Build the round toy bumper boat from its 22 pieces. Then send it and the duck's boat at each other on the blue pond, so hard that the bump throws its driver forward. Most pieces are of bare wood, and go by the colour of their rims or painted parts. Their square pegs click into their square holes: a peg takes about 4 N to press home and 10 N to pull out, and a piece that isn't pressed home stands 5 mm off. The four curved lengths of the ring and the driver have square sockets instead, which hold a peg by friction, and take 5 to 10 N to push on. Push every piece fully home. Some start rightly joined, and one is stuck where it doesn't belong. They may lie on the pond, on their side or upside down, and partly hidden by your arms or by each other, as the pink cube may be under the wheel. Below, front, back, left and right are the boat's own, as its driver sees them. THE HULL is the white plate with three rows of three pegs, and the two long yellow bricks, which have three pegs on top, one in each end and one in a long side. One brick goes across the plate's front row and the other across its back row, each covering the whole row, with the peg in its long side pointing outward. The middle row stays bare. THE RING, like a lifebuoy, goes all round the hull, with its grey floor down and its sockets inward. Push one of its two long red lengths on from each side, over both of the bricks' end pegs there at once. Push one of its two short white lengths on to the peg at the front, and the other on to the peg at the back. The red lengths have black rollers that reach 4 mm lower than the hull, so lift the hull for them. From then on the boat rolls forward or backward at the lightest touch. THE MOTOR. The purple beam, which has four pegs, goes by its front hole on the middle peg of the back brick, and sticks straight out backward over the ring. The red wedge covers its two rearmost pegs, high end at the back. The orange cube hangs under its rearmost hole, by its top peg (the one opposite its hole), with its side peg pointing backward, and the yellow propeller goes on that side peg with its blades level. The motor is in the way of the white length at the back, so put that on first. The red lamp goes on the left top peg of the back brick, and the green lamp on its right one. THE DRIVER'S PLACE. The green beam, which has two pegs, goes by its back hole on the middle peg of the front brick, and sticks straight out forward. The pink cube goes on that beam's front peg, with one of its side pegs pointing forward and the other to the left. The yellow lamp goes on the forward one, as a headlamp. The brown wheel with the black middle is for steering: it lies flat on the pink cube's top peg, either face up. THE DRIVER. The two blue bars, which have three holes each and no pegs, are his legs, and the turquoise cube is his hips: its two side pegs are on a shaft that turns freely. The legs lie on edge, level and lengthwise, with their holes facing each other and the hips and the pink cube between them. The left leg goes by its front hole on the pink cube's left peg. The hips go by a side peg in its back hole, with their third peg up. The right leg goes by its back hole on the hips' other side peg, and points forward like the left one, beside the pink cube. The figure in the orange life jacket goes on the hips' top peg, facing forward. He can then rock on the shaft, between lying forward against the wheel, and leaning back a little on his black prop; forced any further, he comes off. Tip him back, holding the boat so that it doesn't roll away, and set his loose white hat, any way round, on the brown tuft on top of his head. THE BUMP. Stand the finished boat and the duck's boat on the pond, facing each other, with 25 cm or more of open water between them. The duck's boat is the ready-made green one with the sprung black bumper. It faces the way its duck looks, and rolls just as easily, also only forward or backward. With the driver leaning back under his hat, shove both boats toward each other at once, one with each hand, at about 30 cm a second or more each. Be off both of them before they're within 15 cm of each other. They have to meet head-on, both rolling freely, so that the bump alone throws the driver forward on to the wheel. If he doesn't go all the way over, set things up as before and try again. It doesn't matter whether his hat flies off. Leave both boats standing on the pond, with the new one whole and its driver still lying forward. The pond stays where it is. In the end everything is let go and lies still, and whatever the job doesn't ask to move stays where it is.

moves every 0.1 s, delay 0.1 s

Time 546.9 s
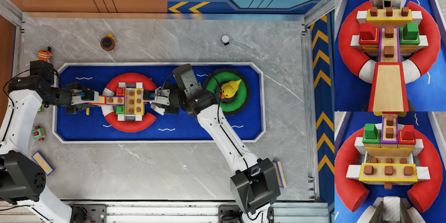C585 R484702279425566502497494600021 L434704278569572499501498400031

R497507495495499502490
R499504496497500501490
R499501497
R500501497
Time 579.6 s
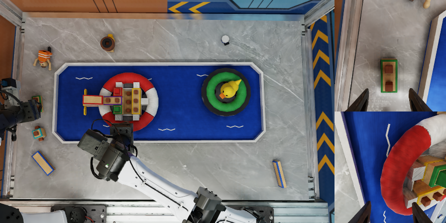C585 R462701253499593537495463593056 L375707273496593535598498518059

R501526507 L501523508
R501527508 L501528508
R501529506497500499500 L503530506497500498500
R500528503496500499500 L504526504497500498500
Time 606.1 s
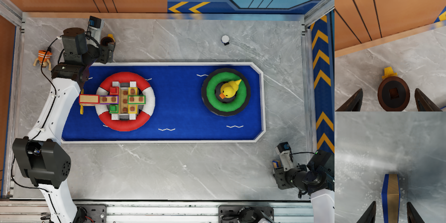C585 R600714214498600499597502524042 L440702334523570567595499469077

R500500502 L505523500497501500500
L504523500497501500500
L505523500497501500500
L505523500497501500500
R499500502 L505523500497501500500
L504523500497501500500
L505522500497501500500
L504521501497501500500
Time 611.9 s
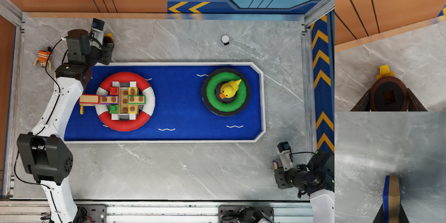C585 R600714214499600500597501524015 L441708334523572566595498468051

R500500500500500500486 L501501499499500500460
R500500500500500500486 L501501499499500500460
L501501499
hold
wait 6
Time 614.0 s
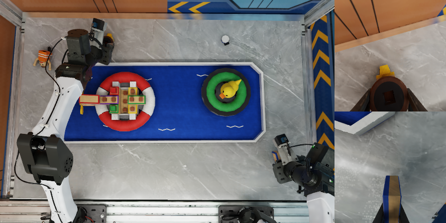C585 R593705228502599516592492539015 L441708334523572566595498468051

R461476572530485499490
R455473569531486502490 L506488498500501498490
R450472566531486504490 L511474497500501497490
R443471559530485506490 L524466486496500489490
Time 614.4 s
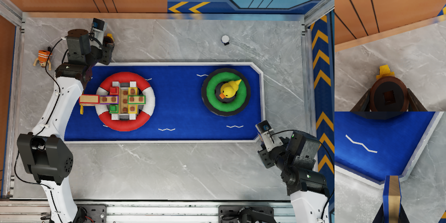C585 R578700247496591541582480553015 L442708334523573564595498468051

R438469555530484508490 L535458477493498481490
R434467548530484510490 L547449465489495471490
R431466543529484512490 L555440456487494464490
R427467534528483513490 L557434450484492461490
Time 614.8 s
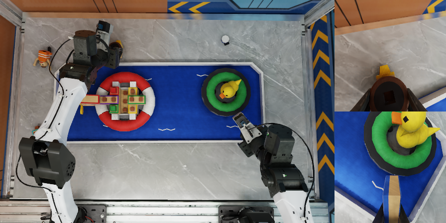C585 R560696258482581556573473563015 L452705326533576556594480472051

R425466528527482515490 L556432449482490460490
R423465519526482517490 L556439442477491460490
R423464513525482518490 L553445438474491461490
R422463503524481520490 L548450435470490463490
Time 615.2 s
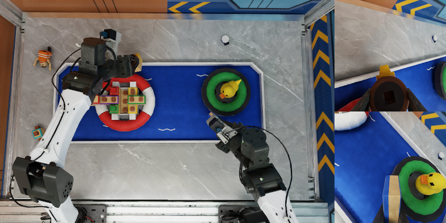C585 R533689261456562565560467572015 L472691307556572541581442492051

R423462495524480521490 L544451433468490464490
R426461485523480522490 L541450432467491465490
R428459478522480523490 L540451431466492466490
R435458471520480524490 L535454430464493469490
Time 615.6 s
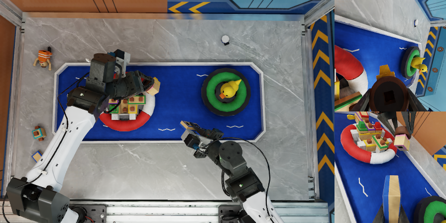C585 R512685255435545561549464579015 L484685288571566524563425521051

R441458465519480525490 L532457429463494472490
R455460469516483523490 L526462436466495476490
R465461474514486521490 L521466442469496479490
R484458494513492517490 L516473460480496484490
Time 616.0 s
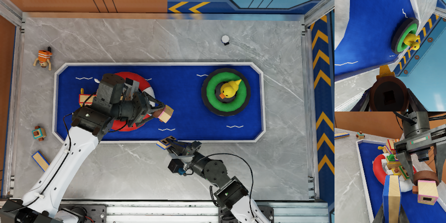C585 R493679241415524547536462585015 L494679264584555503543431558051

R497457509511497513490 L513480474490497489490
R501468512508500510490 L508480490498498491490
R500476510506501507490 L503478499502499492490
R497477507506501507490 L500476503504499493490
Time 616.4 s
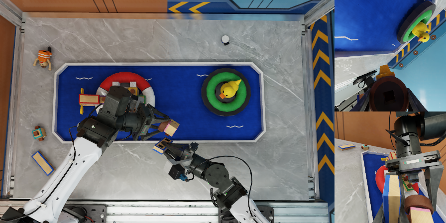C585 R492675241412517545535460585015 L497680257586552498539438568051

R498479507506501506490 L499477502505500493490
R498479508506501506490 L500477501505500494490
R498480508505501506490 L500477501505500494490
R498480507505501506490 L499478501505500494490
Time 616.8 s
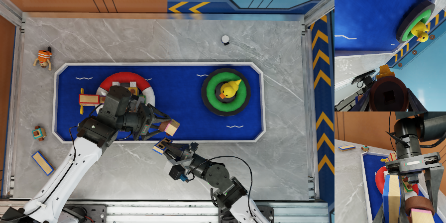C585 R492675241412517544535460585015 L498680258586551498538438569051

R498480507505501506490 L499478501506500494490
R498480507505502506490 L499478501506500494490
R498480508505502506490 L499478500506501494490
R498480508505502506490 L499478500505500494490
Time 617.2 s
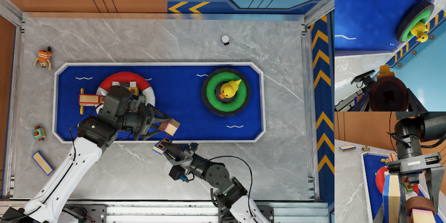C585 R492675241412516544535460585015 L498680258586551498538438569051

R499480509505502506490 L499479500505500494490
R499480508505502506490 L499479500505501494490
R499480508505502506490 L498479500506501494490
R498480508505502506490 L498479500506501494490
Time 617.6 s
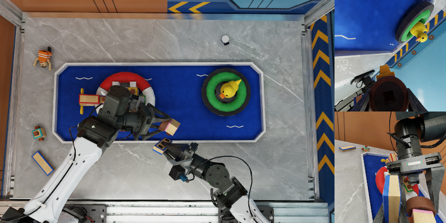C585 R492675241412516544535460585015 L498680258586550498537438569051

R499480508506502506490 L499479499506501494490
R499480508506502506490 L499479499506501494490
R499481508505502505490 L499479499506501495490
R499482508505502505490 L498479500505501495490
R499482508505502505490 L498479500505501495490
R499482508505502505490 L498479500505501495490
R499482508505502505490 L499479499506501495490
R499482508505502505490 L499479499506501494490
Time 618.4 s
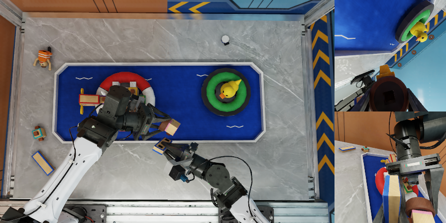C585 R492674241412515544536460584015 L498679258586550498537438569051

R499483507504502505490 L499480500505501495490
R499487506503502504490 L499482500505501495490
R500493505502502502490 L498484500505500496490
R501498504 L498485500505500496490
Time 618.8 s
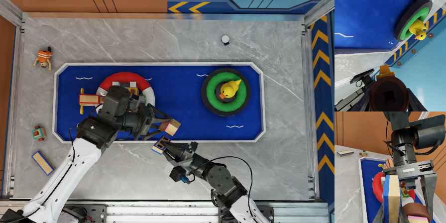C585 R491670242411511545537458583015 L498678258587549498537437568051

R500499504 L498485500505500496490
R500499503 L498485500505500496490
R500499503 L498485500504500496490
R500500503 L498485500504500496490
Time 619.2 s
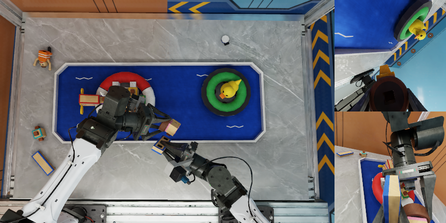C585 R491670242411510545537458583015 L498678257587549498537436568051

R501500503 L499486501504500496490
R500500503 L498490502503500497490
R500500503 L498491501503500498490
R500500503 L498492501502500498490
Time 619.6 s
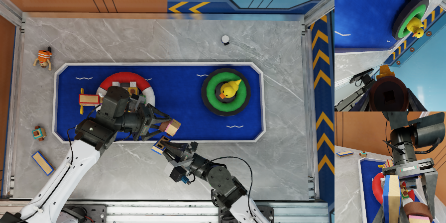C585 R491670242411510545537458583015 L498676257588548499536435567051

R501500503 L498492501502500498490
R501499504501502498490 L498492501502500498490
R500498503501503497490 L498492501502500498490
R501499503501503496490 L498492501502500498490
R502502502501504494490 L498492501502500498490
R503505501500503495490 L499493501
R503506500499502496490 L500496500
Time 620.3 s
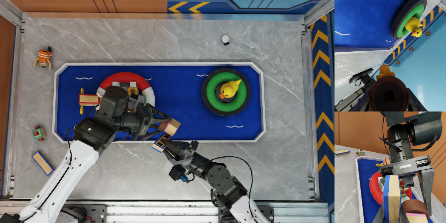C585 R491670243413512548539457581015 L497675258588547500535434566051

R503506500499501497490
R502504500
R502503500
R502503499
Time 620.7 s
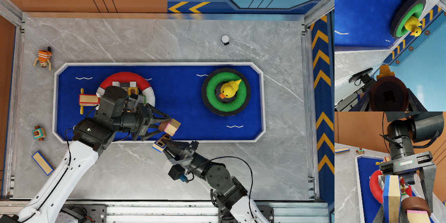C585 R491670243413513548539457581015 L498675258588547500535434566051

R502503499
R502503499
R502503500
R502503500
R502503499
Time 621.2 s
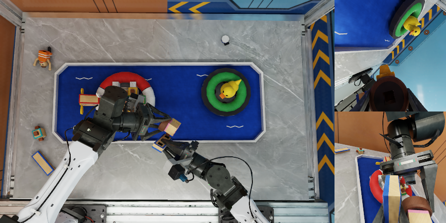C585 R491670243413513548539457582015 L498674258589546500535433566051

R502503499
R502503499
R502503500
R502503499
R502503499
R502503499
R502503499
R502503499
R501502499
R502501500
hold
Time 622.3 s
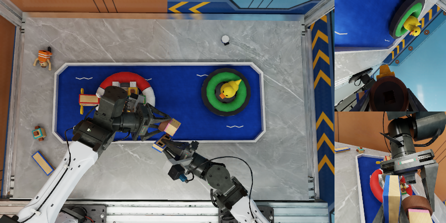C585 R492671243413514548538457582015 L498674258589546500535433566051

hold
hold
hold
R502499500500499501490
R502499500
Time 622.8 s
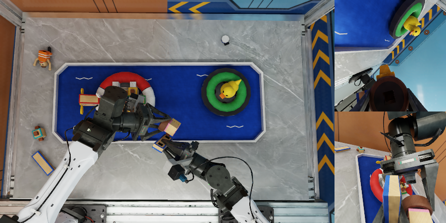C585 R492671243413514548538456582015 L498674258589546500535433566051

R502498502
R502496503
R502495503
R501494503
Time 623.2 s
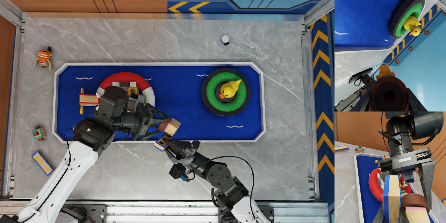C585 R493671244414515549539457581015 L498674258589546500535433566051

R501492504502499501490
R501491504
R501489505503500502490
R502487507504502502490
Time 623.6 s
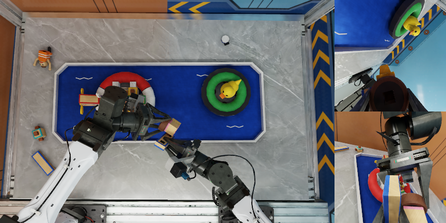C585 R493670245414515548539457582015 L498674258589546500535433565051

R503485508505503503490
R502488509504503502490 L500500499
R501491509503502502490 L500500498
R501494510503502502490 L500500497499501500490
R501496510502502501490 L501500496
R501498511502503501490 L501501494497501499490
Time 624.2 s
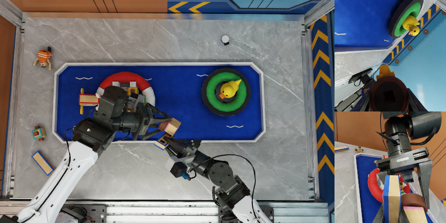C585 R493670245414515548538457582015 L498674258589546500535432565051

R501499512502503501490 L501500493497502499490
R502500512501503501490 L501500492496502499490
R502500512501503500490 L502499491496503499490
R503501512501503500490 L502498490496503499490
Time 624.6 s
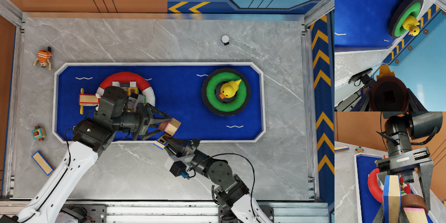C585 R493670245413514548538457582015 L498674258589546500535432565051

R503501510500503500490 L502499490496503499490
R502503507 L501499491496503499490
R503503507500503500490 L501499491496502499490
R503503507500503500490 L501499491496502499490
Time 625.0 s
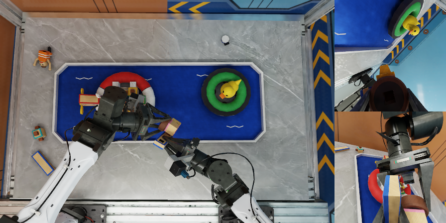C585 R492670245413514547537457582015 L498674258589546500535432565051

R503503507500503500490 L501499491496502499490
R503503507500503500490 L501499491496502499490
R503503508500503500490 L501498492496502499490
R503503507500503499490 L501498492496502499490
R503503507499503499490 L502499492496502499490
R504503507499503499490 L502498492496502499490
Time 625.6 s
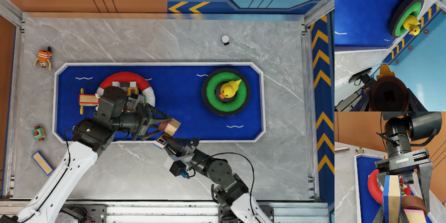C585 R492670246413514547537457582015 L497674258589545500535433565051

R504504507499503499490 L502498492496502499490
R504503507499503499490 L502498492496502499490
R504503506499503499490 L502498492496502499490
R504503507499503499490 L502498492496502499490
R504504507499503499490 L502498493497502499490
R504503507499503499490 L502498493497502499490
R504504507499504499490 L502498494498502499490
R504504507499504499490 L503498494498502499490
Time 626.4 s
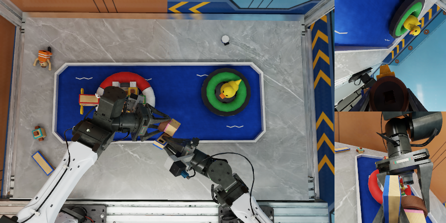C585 R492670245413514547537457582015 L497674257589546500535433566051

R504504507499504499490 L503498494498502498490
R504503508499504499490 L503498494498502498490
R503502505501504499490 L503498494498502499490
R502501503502505499490 L503498494498503499490
R500499500504505499490 L503498494498503499490
R500498498505505499490 L503497494498502498490
R501497498505505499490 L504497495499503498490
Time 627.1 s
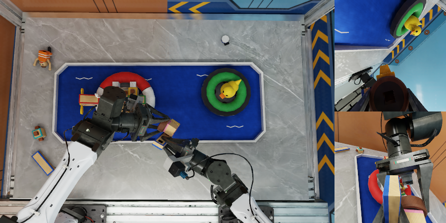C585 R491670245413514548538456581015 L497675257589546499535435568051

R502496499507507499490 L505496496500503498490
R502496499508508498490 L505497496
R502496499509510498490 L504497496
R503495500510511498490 L504497497
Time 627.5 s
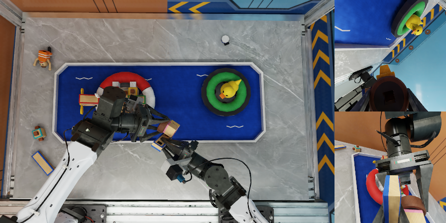C585 R491670244415513552540452578015 L497674256589546498535435568051

R504497501510512498490 L504497498
R504499502510512497490 L504498498
R505496501508510498490 L503499500502501500490
R506494501506507500490 L502501502502500501490
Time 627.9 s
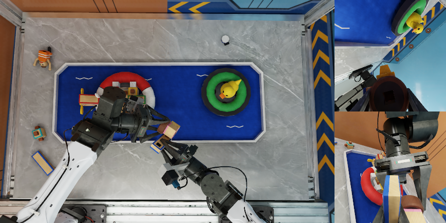C585 R491670244421511560546444569015 L497674256589545496535436568051

R505493500504504500490 L502502503502499502490
R506492499504503501490 L500504505503498502490
R506491498504502501490 L499506507503498503490
R507491498504502501490 L498509509503497504490
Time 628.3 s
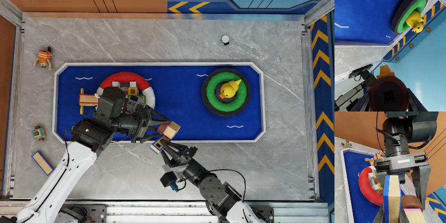C585 R491670243422510561546443568015 L497673255590544496535435568051

R507490498504502501490 L497512511503496505490
R508490499504502502490 L495514513503495506490
R508489500504502502490 L494516515504494507490
R507488501504502502490 L493516516504494507490
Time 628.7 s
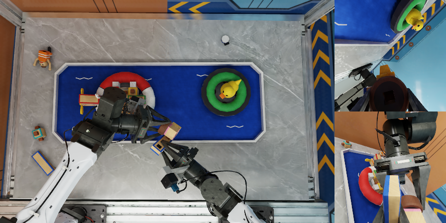C585 R491669243422510561546443568015 L498673255590543495535435567051

R505487502504502503490 L493516515504494507490
R505487502504502503490 L493516515504494507490
R505487502504502503490 L493516515504494507490
R505487502504502503490 L493516515504494507490
R505487502504502503490 L494516515504494507490
R505487502504502503490 L494516514504494507490
R505487502504502503490 L494515513503494507490
R504489501503502503490 L493516513502494507490
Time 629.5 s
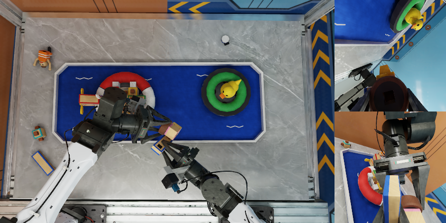C585 R492669243422510562547443568015 L498672255590543496535434567051

R503489501503502502490 L492516513502494507490
R502490501503502502490 L492517513502494508490
R502491502503502502490 L492517513502494508490
R501491501503501502490 L491518513502494508490
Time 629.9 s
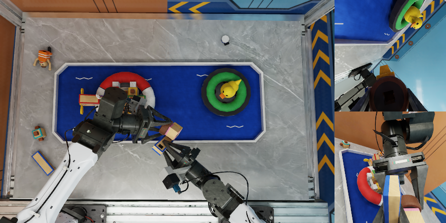C585 R493668243422509562547443567015 L498672255591542495535433566051

R501492501503501502490 L491518514502493508490
R501492501503501502490 L491518514502493508490
R502490503502501502490 L492517510501494508490
R503488505502502503490 L492517507499495507490
R504487507502502503490 L493517505498496507490
R505485508502503503490 L493517502497497506490
R505484509502503503490 L494516499496498506490
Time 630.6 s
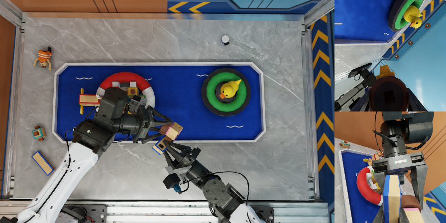C585 R493668243422509562547443567015 L499672255591542495535433566051

R506482511502504503490 L494516497495498506490
R506481514502505503490 L494516495494499506490
R507479516502506504490 L495516492493499505490
R508478518503507504490 L495516489492500505490
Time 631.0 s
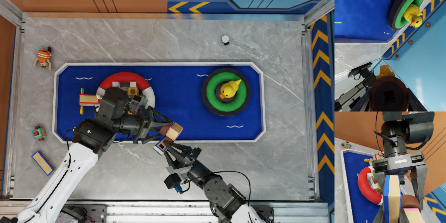C585 R493668243421510561546443568015 L499672254591541495535433565051

R508478517504507504490 L495516489492500505490
R509476518504508504490 L494518488491500505490
R510474519505508505490 L493519487490500506490
R512472521505509505490 L493520486489500506490
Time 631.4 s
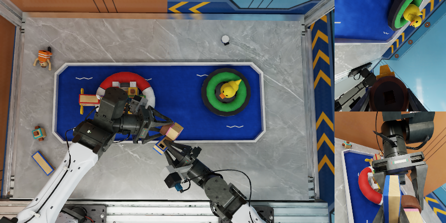C585 R493667243421511560545444570015 L499671255591541495534432565051

R512470522506510506490 L492521485489500507490
R513468523506510506490 L492522484488500507490
R514466524507511506490 L491524483487500507490
R515465525507512506490 L491525482486500508490
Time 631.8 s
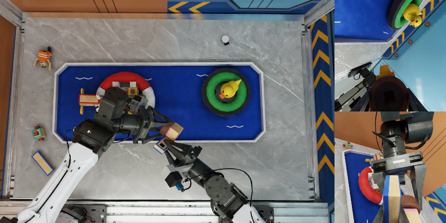C585 R494667244421512560545445571015 L499671254591541494534432565051

R516463526508512507490 L491526480486501508490
R517461527509513507490 L491527480485501509490
R518459529509514507490 L490528479484501509490
R518457530510515508490 L490529478483501509490
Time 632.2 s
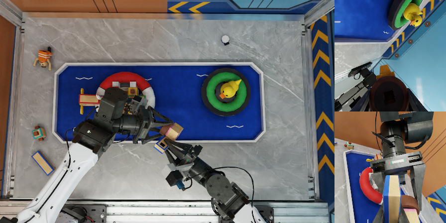C585 R494667244420513558544446572015 L499671254591541494534432565051

R520455531511516508490 L490530476483501510490
R522452532512517509490 L490531474482501510490
R523450533513518510490 L489532473481501510490
R500500500500500500490 L500500500500500500490
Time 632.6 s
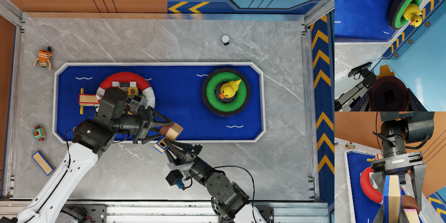C585 R494667244419514558543447573015 L499671254591541494534432565051

hold
R501499502
R501499502 L499502499
R501499502 L499503499
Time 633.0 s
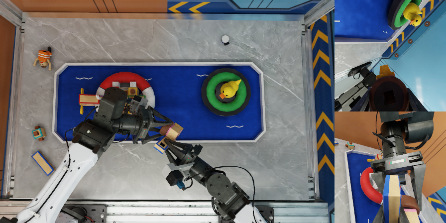C585 R494666244419513558543446573015 L499671254591540494534432565051

R501499502 L499503499
R499505499498499499490 L500498502502500500490
R497511495497497497490 L501492504504500498490
R496515492495496496490 L502489506506500498490
R495519490494494496490 L502486508507500497490
R495519490494495496523 L502487508507500497490
R495519490494495496523 L502487508507500497490
R495519490494495496519 L503487507507500497490
R494520490494494496500 L503487507507500497490
R494520490494494496500 L503487507507500497490
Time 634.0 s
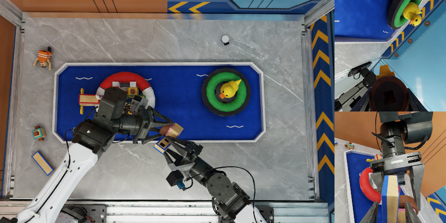C585 R494666244420513558543446572037 L499671254591540494534432565051

R494520490494494496500 L503487508507500497490
R501520484493494496500 L503487508507500497490
R508520479493494495500 L503487508507500497490
R507515467491492496500 L502487508507500497490
